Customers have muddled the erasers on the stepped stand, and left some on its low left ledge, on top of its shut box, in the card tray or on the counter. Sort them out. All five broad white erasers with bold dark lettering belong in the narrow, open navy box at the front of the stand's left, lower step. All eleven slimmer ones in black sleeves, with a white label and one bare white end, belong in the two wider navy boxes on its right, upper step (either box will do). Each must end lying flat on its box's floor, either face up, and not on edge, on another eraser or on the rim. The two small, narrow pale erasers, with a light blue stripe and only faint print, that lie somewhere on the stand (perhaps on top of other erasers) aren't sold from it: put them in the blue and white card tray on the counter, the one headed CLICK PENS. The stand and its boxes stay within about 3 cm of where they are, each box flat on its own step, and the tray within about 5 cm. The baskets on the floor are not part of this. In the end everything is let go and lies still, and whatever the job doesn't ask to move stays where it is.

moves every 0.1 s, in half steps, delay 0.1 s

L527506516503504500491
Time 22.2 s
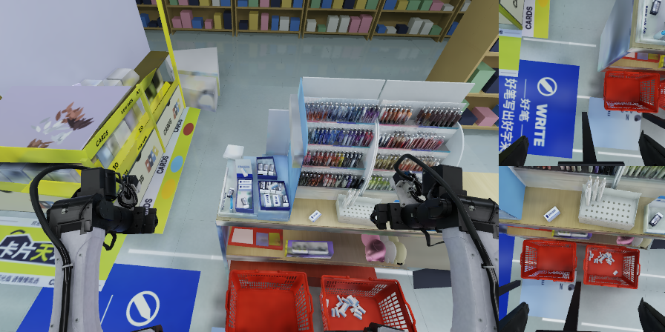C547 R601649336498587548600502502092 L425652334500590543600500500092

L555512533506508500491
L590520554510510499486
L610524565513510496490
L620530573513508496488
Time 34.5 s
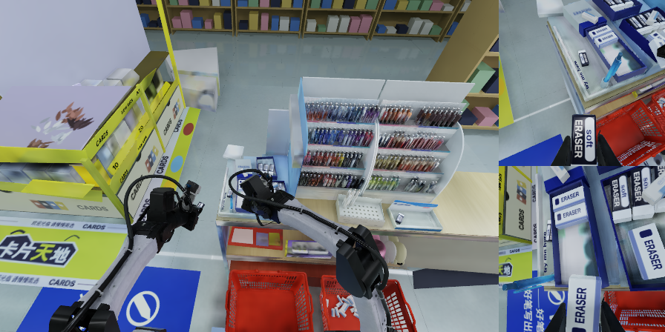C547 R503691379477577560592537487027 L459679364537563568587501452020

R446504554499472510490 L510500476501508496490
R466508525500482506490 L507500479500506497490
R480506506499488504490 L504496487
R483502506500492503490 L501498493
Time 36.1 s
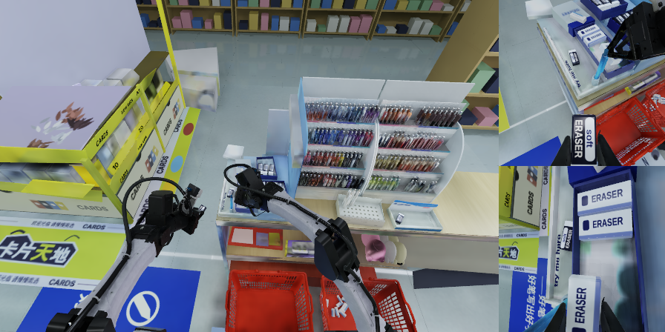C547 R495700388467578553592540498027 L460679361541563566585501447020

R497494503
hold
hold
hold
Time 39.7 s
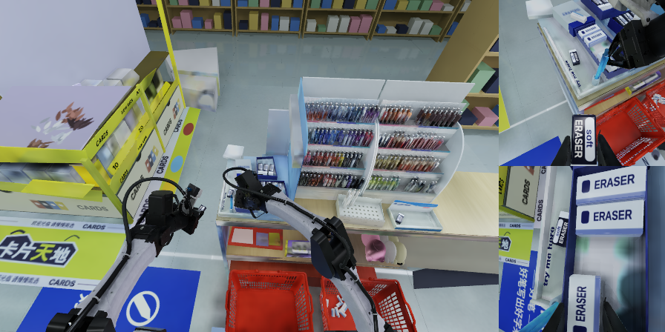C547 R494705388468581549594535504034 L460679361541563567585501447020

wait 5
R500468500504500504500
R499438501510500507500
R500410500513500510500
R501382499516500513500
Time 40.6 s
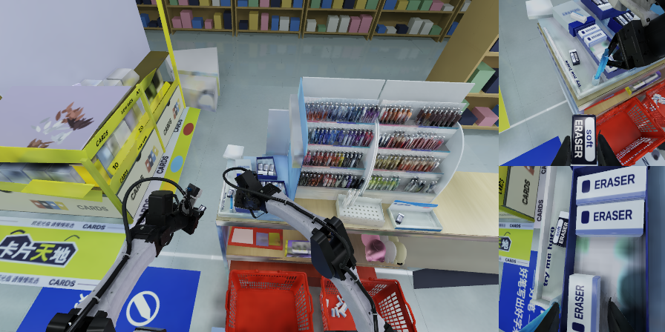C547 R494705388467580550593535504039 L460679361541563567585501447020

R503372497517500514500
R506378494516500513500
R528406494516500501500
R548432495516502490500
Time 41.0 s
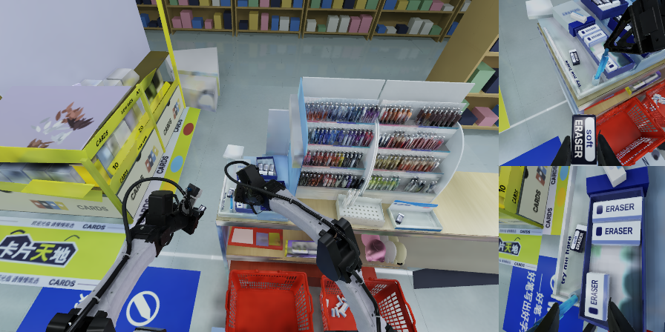C547 R494694388464576554592539506039 L460679361541563567585501447020

R579448497520502477505
R602450503524504468505
R613450509528504463500
R615448510531504461500
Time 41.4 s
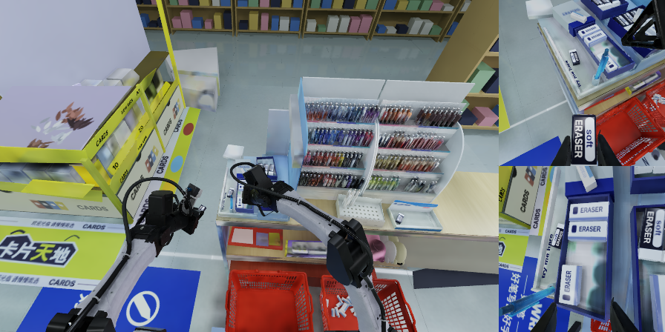C547 R505693386473577558596527508043 L460679361541563567585501447020

R598456507530504465500
R582468506524502468500
R554478506517502477492
R533484507510502484492
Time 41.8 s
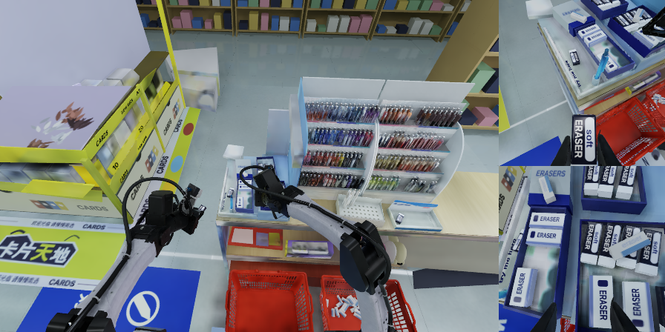C547 R518693387487574566599509509042 L460679361541563567585501447020

R518484507506502492492
R511486506504502496500
R508494506
R508500506501502496500
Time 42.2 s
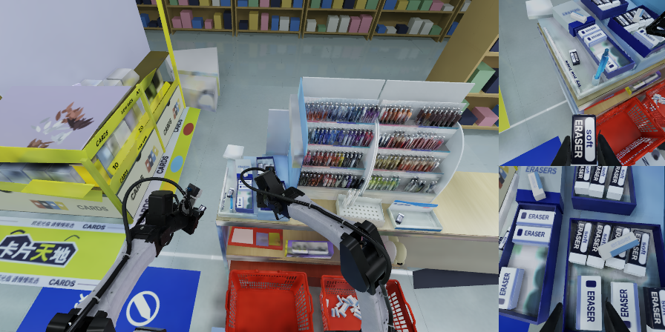C547 R520693387490574567599505510033 L460679361541563567585501447020

R508508506
R508514506
R508514503
R510512501
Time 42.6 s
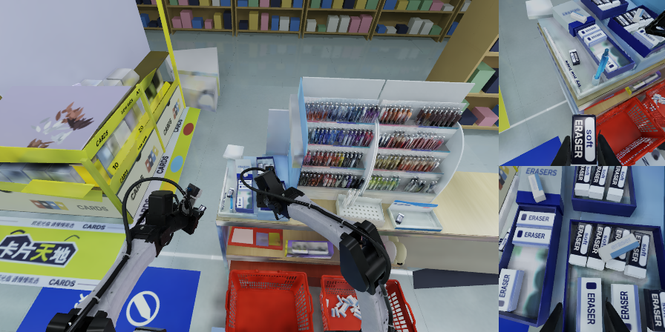C547 R520694388490573567599505510033 L460679361541563567585501447020

R508506503
R507504504
R507504504
R507504504
R507502504
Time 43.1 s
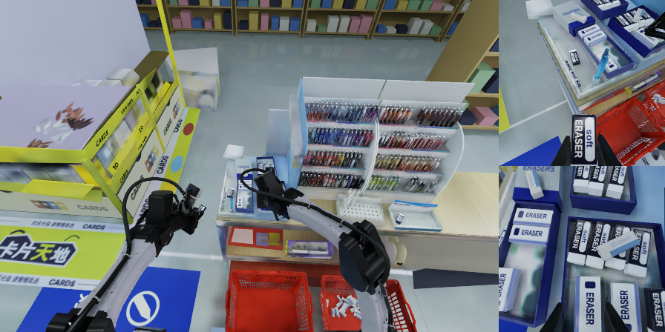C547 R520695387491574567599504509033 L460679361541563567585501447020

R506500503
R504500501
R501500501
hold
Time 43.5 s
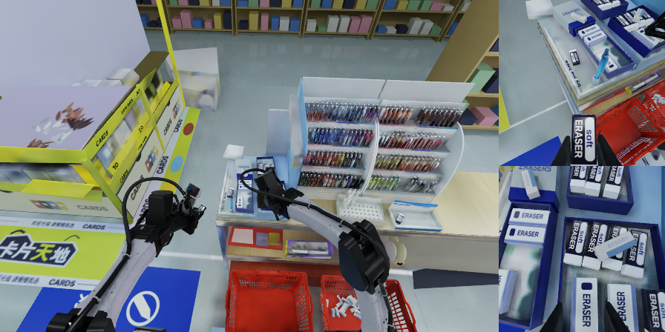C547 R521695388492574567600503509033 L460679361541563567585501447020

hold
R501510501497500497500
R501520501
R500526503494502497500
R499526501494500497500
R499518501
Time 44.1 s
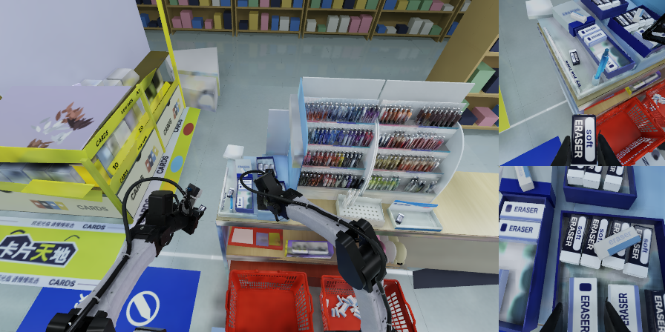C547 R521699388494575565600501509033 L460679361541563567585501447020

R499508501
hold
hold
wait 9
R497498500500500500485
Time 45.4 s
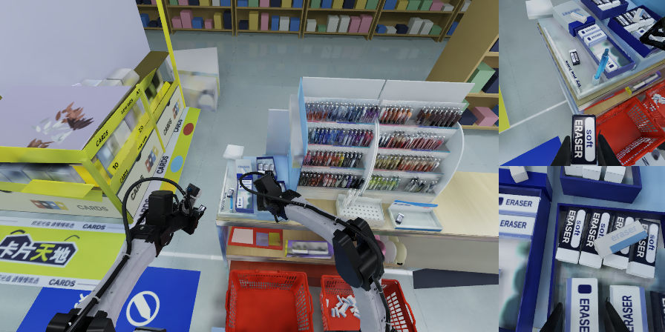C547 R521701388494576565600500508033 L460679361541563567585501447020

R497498500500500500485
R497498500500500500491
R497498500500500500492
R497498500500500500492
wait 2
R497468500504500504490
R499436501510500507490
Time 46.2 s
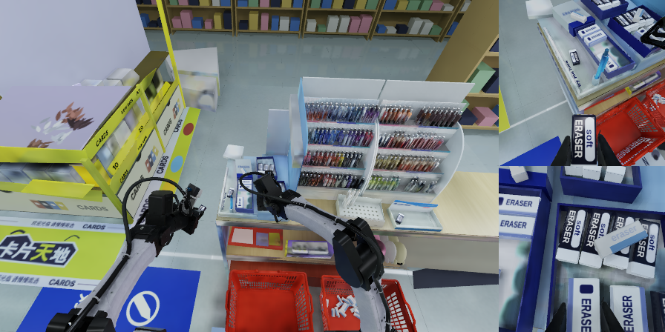C547 R521701388494576565600500509027 L460679361541563567585501447020

R499408499514500511490
R500382497520500514490
R500372497521500516490
R501378496520500514490
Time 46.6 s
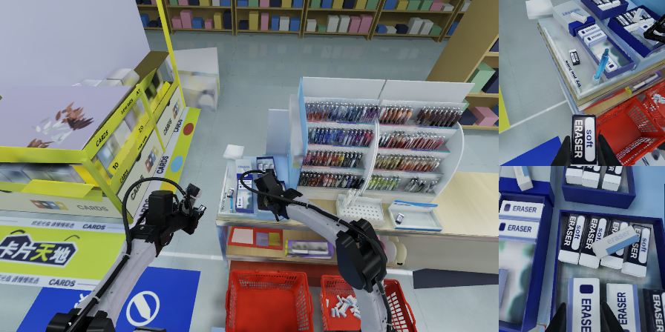C547 R522696388493574566600502509027 L460679361541563567585501447020

R476422496514502511490
R449456494510504507490
R421484497507508504490
R398514497504510501490
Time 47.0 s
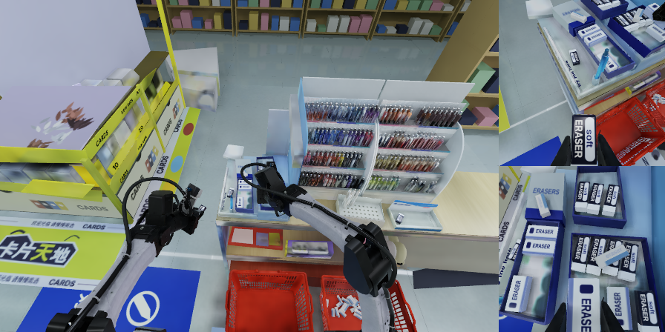C547 R518686388490570571600506508027 L460679361541563567585501447020

R408536498503512500490
R428532501503514500490
R462514504506512500490
R483502508507510501490
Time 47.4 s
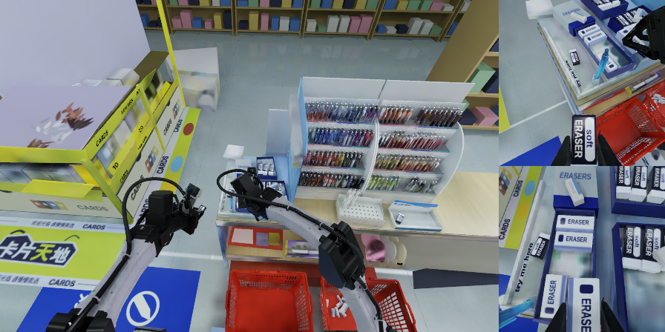C547 R503694387493572569600504506027 L460679361541563567585501447020

R494500506506508500490
R494504506503506500490
R494508503
R496510501501504499490
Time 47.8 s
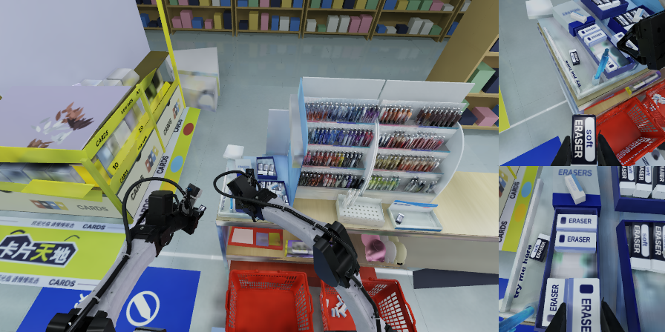C547 R502697388495571570600504503027 L460679361541563567585501447020

R496510501
R496510501501502499490
R496504501
R496496501
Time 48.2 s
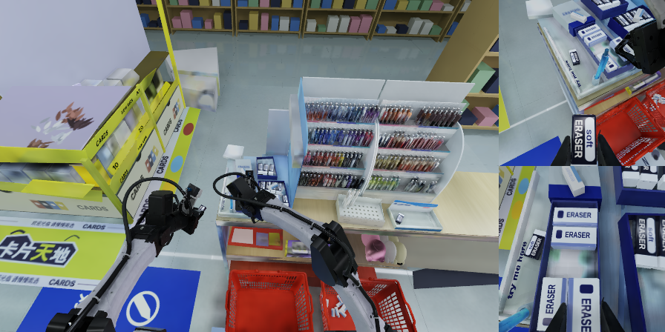C547 R502699388496573569600503503027 L460679361541563567585501447020

R496494501
R496492501
R496492501
R496492501
R496492501
R494494500
R494494500
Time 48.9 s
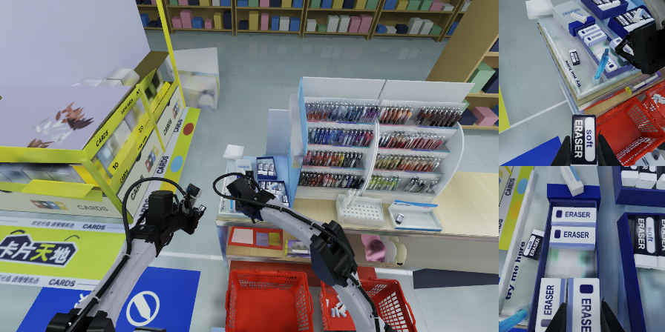C547 R502700388497572569600502502027 L460679361541563567585501447020

R494496500
R497496500
hold
hold
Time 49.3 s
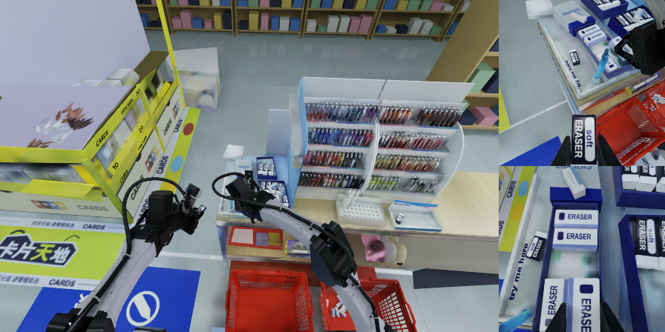C547 R502699388497572570600503502027 L460679361541563567585501447020

hold
R500508500
R499516501499500499490
R501524499496500496490
R503532497494500494490
R503524497496500496490
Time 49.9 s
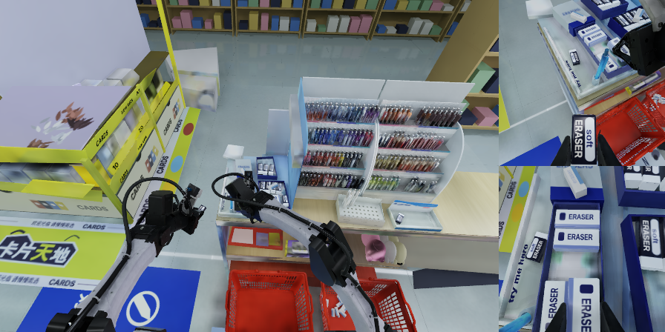C547 R501701389497572570600502502027 L460679361541563567585501447020

R503514497
R503506497
R503506497
R503506497
R503506497
R503506497
R503504497
R501504499
R501504499
R501504499
R500504497
R501504499
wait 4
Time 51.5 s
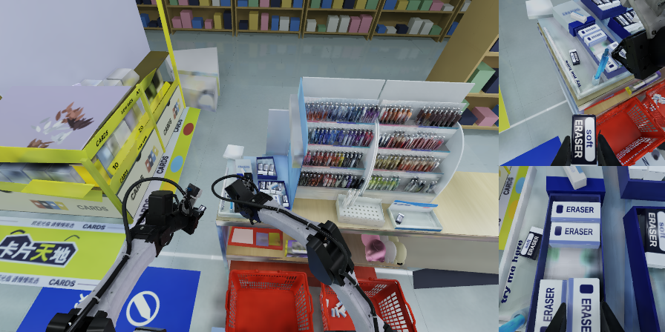C547 R501703389498572569600501502027 L460679361541563567585501447020

hold
R501500499500500500514
R501500499499500499513
R501500499499500499509
R499498501
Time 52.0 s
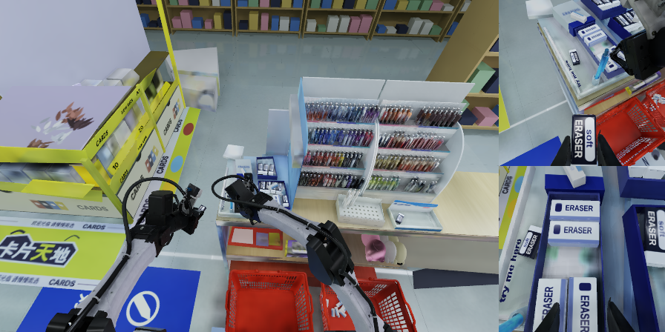C547 R502703388498573568600500502038 L460679361541563567585501447020

R497496503
R496496501
R497494503
R499494501
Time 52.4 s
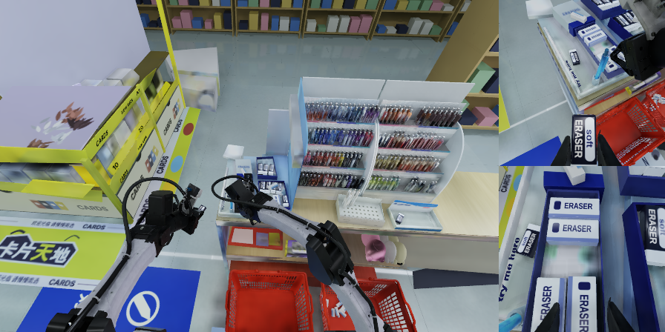C547 R502704388498573568600500502038 L460679361541563567585501447020

R499466501506500506500
R499438501510500510500
R501412499513500513500
R503384497516500516500
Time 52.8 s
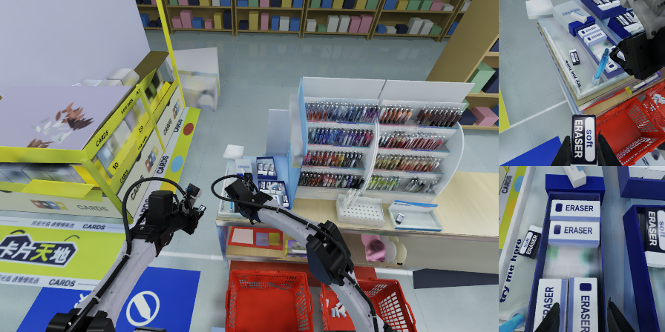C547 R501703389498573569600501502038 L460679361541563567585501447020

R504376496517500517500
R506384494516500516500
R531412509514512511509
R558436524514524509509
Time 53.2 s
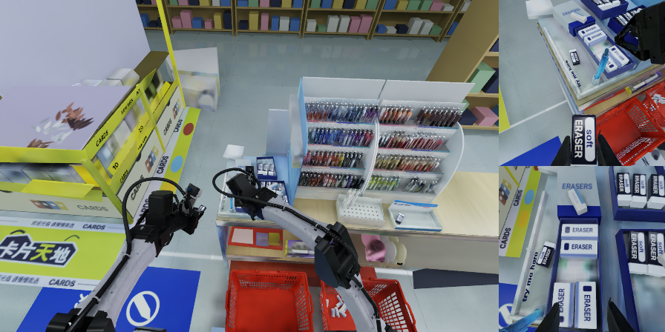C547 R501691389494568573600506502040 L460679361541563567585501447020

R589446541516540507514
R612446553518552507510
R626448561521560510505
R623448564524564510500
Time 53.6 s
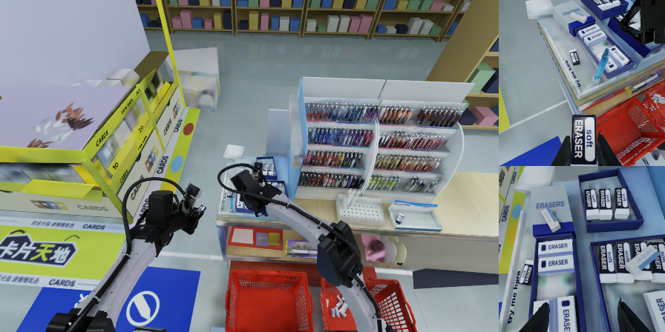C547 R511689393507565576599507485056 L460679361541563567585501447020

R603468553523558509500
R583492544518550507500
R558520527510534501493
R537528517503520500493
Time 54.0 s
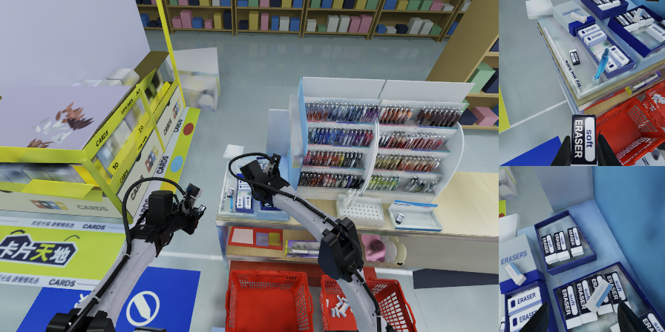C547 R524684401525557578591514461055 L460679361541563567585501447020

R523524511501512499492
R518520510500508497495
R518520510497506497500
R516520510
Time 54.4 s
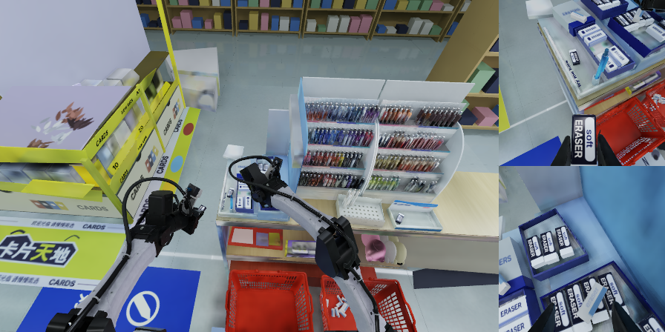C547 R526688402529557577589513456046 L460679361541563567585501447020

R517518509
R516518507499504499500
R517514509
R516514507
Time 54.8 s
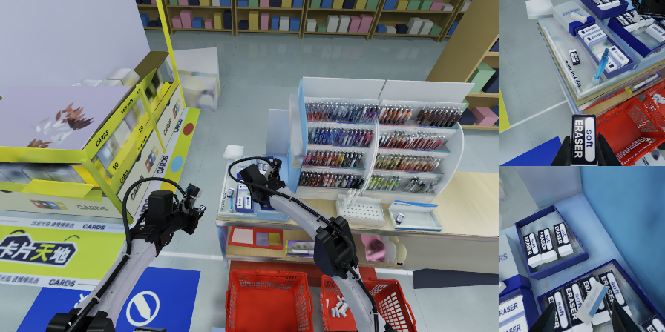C547 R526690402530558576589512456046 L460679361541563567585501447020

R516510507
R516506507
R518502507
R518502507
